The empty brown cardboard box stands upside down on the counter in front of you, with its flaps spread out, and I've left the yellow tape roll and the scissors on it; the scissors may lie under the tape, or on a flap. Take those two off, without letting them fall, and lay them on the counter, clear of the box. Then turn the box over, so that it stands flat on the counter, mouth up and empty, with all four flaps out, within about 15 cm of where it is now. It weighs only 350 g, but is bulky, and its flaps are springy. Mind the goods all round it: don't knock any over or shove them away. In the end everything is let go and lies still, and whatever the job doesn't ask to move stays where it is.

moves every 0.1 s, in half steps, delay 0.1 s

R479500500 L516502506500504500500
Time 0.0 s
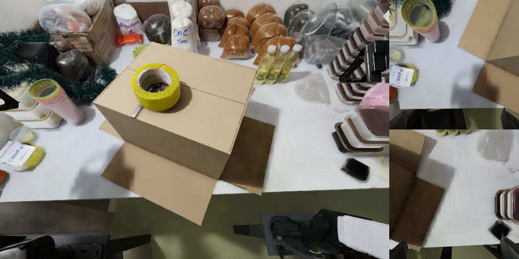C559 R582555314499588547600502499092 L397556298499590544600499504092

R460500499500498500500 L532502513500508500500
R433500499501492501493 L542504519500516500495
R420500495504490501493 L545504525501520501495
R416496494504488501500 L547502526504524501500
R446492494506496500500 L532498518504518501500
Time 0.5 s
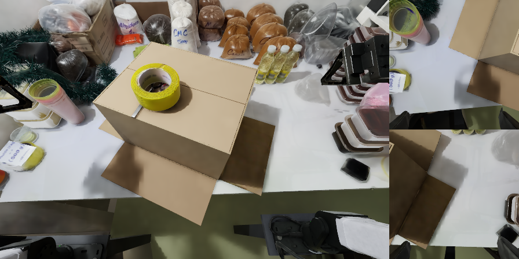C559 R571555314494589546600502508086 L404556301504590543600498495087

R446494497507492501492 L531500517504520501500
R435494498509486502492 L538500521504526501500
R418494496509478502500 L549500526504532501500
R440494494506484503500 L541500521503526500500
R442496496506484503492 L542496522506528500495
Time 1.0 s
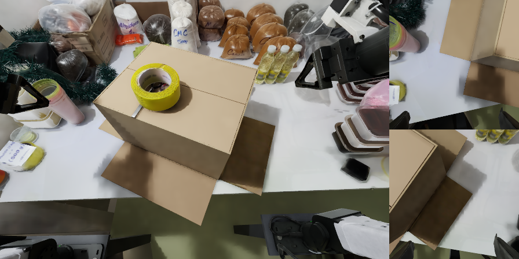C559 R556555314488587547598502522078 L411558304508590542598499482087

R432496498507480501492 L548490525508530497495
R416498497507474501500 L557490527508534497500
R440502497504484501500 L545488522508528497500
R439504502501484501492 L544484523510528498500
R428504502503480503492 L548478525513530498500
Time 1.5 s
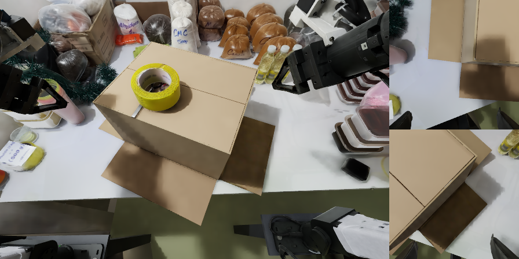C559 R543554313479585548593502537069 L418560307515591539595499467083

R411502503504474501500 L555478528513532498500
R436498502504482504500 L542478525511526497500
R436492502504482504493 L537476522511520497500
R426486501509478505493 L537474522513516495500
R407486502509470505500 L542474522513514495500
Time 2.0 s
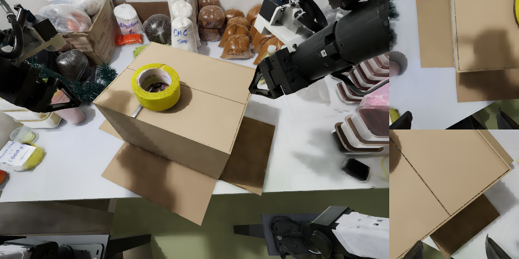C559 R529556312472585545586502551059 L425561310520591537590499455083

R431488502506478505500 L532476518511512497500
R431486502507476507500 L522476514510508495500
R421482498509472508500 L515476513510504495500
R402480495509466508500 L512474514510504495500
R425484494506472505500 L512474514510504495500
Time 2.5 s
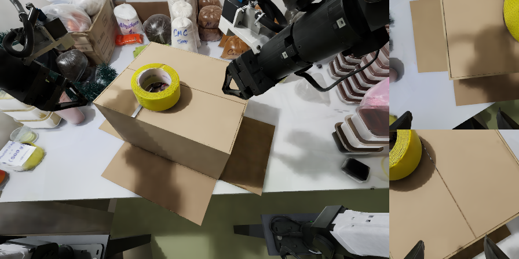C559 R514556313464583542578501563058 L428561311521591537588499452083

R425486497505472507500 L513474512510504495500
R418482496506470508500 L512480508508504497500
R401482494508464510500 L507490504506504497500
R423488493506470508500 L504494501
R423486493506470508500 L500496500
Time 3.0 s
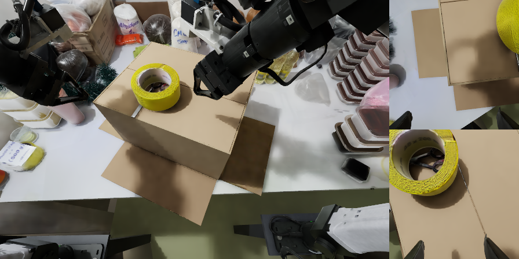C559 R499556313456582537566501575058 L429558312523589540587499451083

R416482491506468508500 L500498500
R399482489506464511500
R420488490503470508500
R427488488503474508500
R429482489505478507500
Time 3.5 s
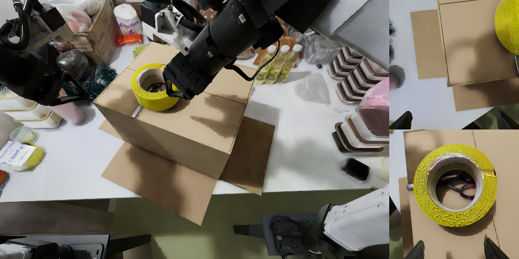C559 R485557313449580530553502585058 L429558312524588540587499450083

R429484487505480507500
R438490487502482504500
R451494488502484504500
R461492489500488506500
R465490488500490506500
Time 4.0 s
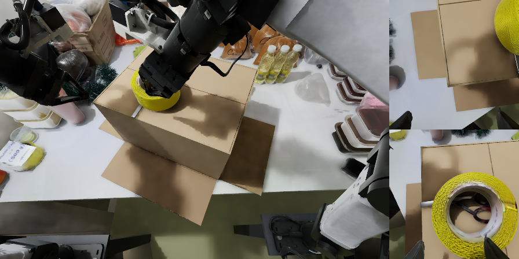C559 R475556313445579527546501589058 L430558312524588540587499450083

R465488488500492506500
R465490488500492503500
R468494487500492503500
R468494490500494503500
R468494490500494503500
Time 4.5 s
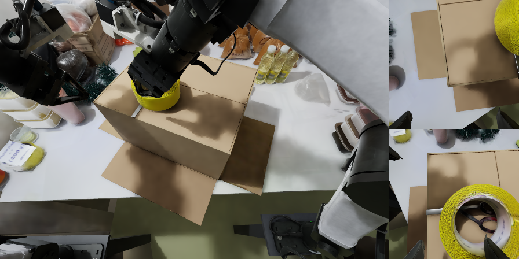C559 R471555313444579526544501590058 L430558313524588540587499450083

R474494490500496503500
R481496491
R487494491
R488494492
R488494492
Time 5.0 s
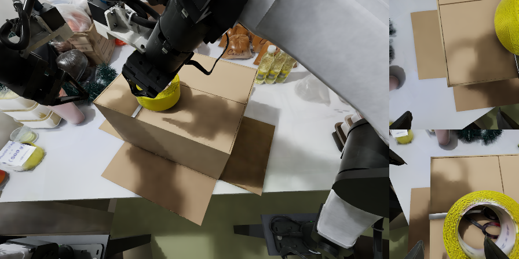C559 R469555313443578525542501591058 L430558313524588540587499450083

R488496492
R490496493
R496498496
hold
hold
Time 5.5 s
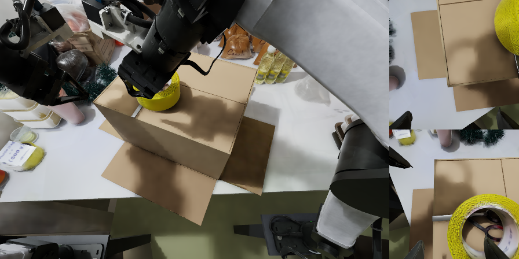C559 R467555312443578525541501591058 L430558313524588540587499450083

hold
R492516503
R482534508500498503500
R482556508
R494566500
R504542493
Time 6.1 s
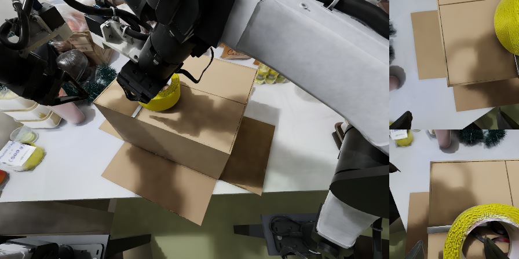C559 R464562314442578525542501591058 L429558312524588541587499450083

R509514490
R511486488502498507460
R512478487503498506460
R511482488502498504464
R509486490500498503469
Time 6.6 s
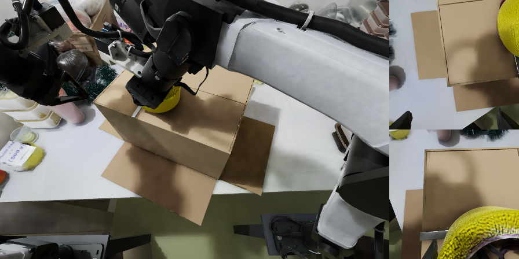C559 R463568314443578525542502591031 L429558312524588541587499450083

R508488491500498503470
R508488491500498503470
R508470491
R507454493
R521430500
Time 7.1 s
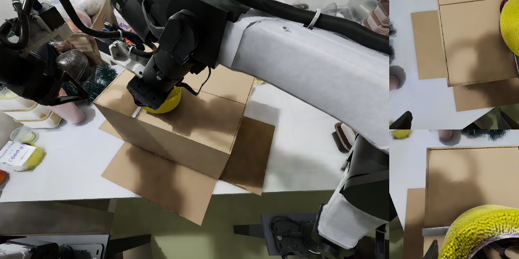C559 R465567313444579523541503591029 L429558312524588541587499450083

R526410513506500508472
R527422521506502508472
R545448530507512507472 L513502504
R564474536507520504490 L526504510
R579484531504526501490 L535506512
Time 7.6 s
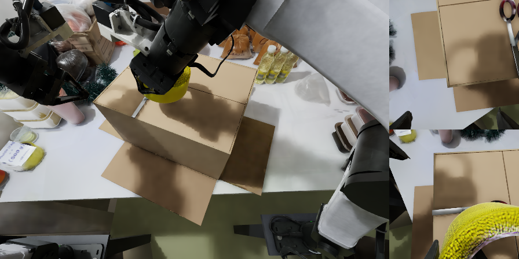C559 R471557312443579523543505590028 L430558313524588541586500449083

R588468528507530504490 L551512522
R589458527510534507490 L565516532496494502500
R592462529512536505490 L576520542494494503500
R567472528510528504490 L550516534496492502500
R564478528509528502490 L550512534496490502500
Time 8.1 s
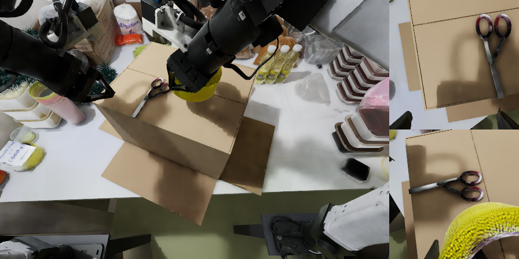C559 R487556314448579531557505582028 L443560316526588540584499446083

R569482528507530501490 L558508537499490501500
R585482528507534501490 L577512543499492501500
R569476528510530501490 L556516534497492503500
R565474526511528502490 L550516534497490503500
R561478525509526502490 L548510533500490503500
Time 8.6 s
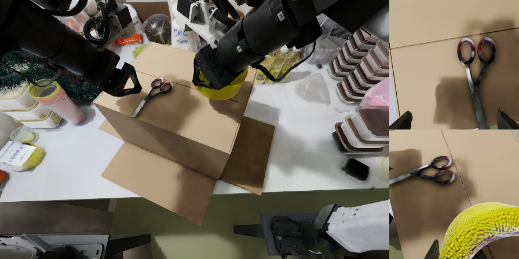C559 R499555316454580539569504572028 L455561321525588539585499447083

R562484527507524501490 L554510533499492501500
R555482526508522500490 L547514529499494501500
R548482522508520500490 L537516525497494503500
R538484518508516500490 L525514520497494503500
R536484517507514501490 L522512517497494503500
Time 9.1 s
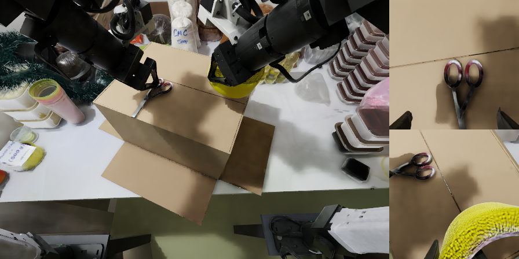C559 R507555318458579544576504565028 L464561325525588541585499448083

R533484517507510501490 L519514515497494503500
R532484518508510500490 L520516513497496503500
R529484516508508500490 L520516513496496504500
R528484514508506500490 L521516516496496504500
R529484516508506500490 L522518514496496504500
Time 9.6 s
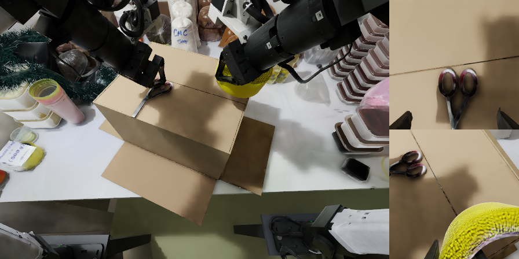C559 R511555319460579546579504562028 L468561326526587541586499449083

R525482514507506501490 L515518511496496504500
R519482512507504501490 L509516508496496504500
R515484511508502500490 L505514507496496504500
R512484511508502500490 L505514507496496504500
R512484511508502500490 L505518507496496504500
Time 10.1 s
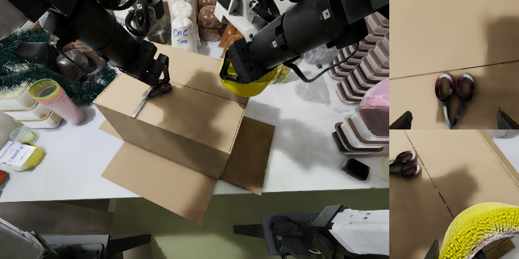C559 R513555319461579547580504560028 L470561327525587541586499449083

R512484511508502500490 L506518508496498504500
R510486509507500498490 L505516507
R506488505 L502508504
R503492506
R502492504
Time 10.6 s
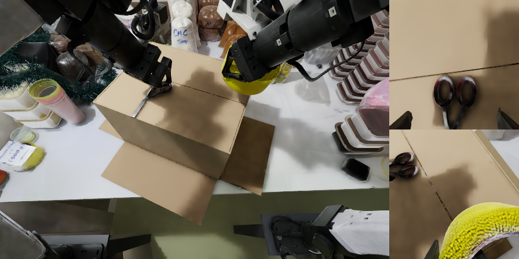C559 R514554320461578548580503560028 L470564328523589540587500450083

R502492504
R502492504
R500492503
R500494503
hold
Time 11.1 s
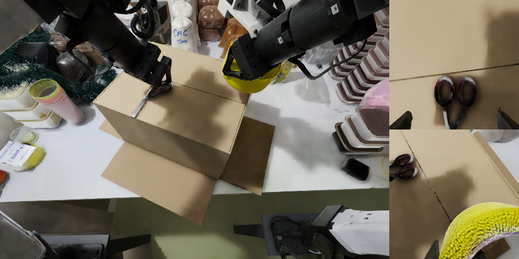C559 R514553320461578549580502560028 L470564328523589540587500450083

hold
hold
R499504499
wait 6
R520502505 L504512504
R540502507499502501490 L509522511501502499500
R566502508497506500490 L509534514
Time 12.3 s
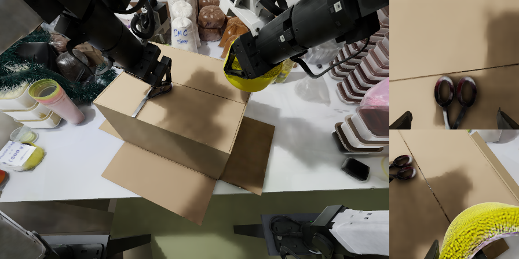C559 R516552322462578550581502559028 L471563329524588541587500450083

R577502502497506500490 L506550508496504502500
R582506496496506499490 L504552504496506502500
R552508493 L503538503496504502500
R552512493494502500490 L497528497
R559516497493504499490 L497522497
